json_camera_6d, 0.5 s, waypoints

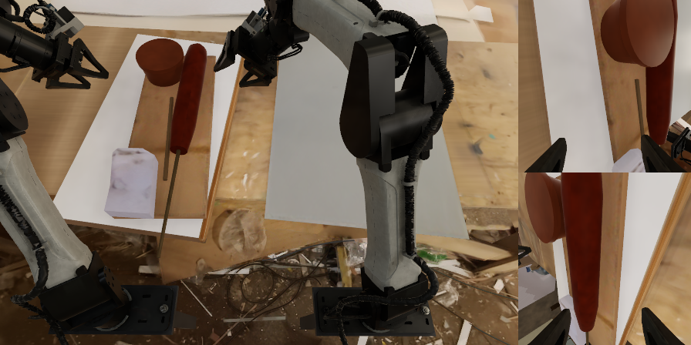R -60 -211 639, -68 29 68, 73 29 62, 65. L -349 -198 624, 56 21 80, 83 -15 -53, 66. Camera 597, 2 -48 -88
{"right": {"position": [-0.060, -0.211, 0.639], "rotation": [0.018, -0.914, 0.406, 0.733, 0.288, 0.616], "gripper": 0.065}, "left": {"position": [-0.349, -0.198, 0.624], "rotation": [-0.009, -0.965, 0.263, 0.832, -0.153, -0.534], "gripper": 0.066}}

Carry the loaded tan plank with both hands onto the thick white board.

{"done": true}
